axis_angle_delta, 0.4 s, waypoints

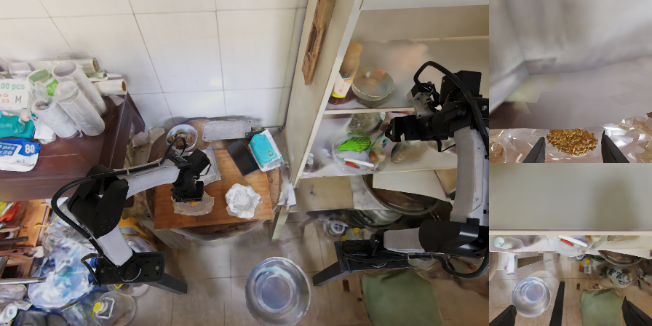R 279 -447 321, 48 -1 -88, 0 -100 1, 92. L 231 210 25, -1 1 -100, -3 -100 -1, 46. Camera -150 22 933, 50 -1 -87, -5 -100 -2

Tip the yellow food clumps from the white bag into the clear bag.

right position: 0.0 0.0 0.0
left position: 0.6 -0.6 3.2; gripper: 4.6
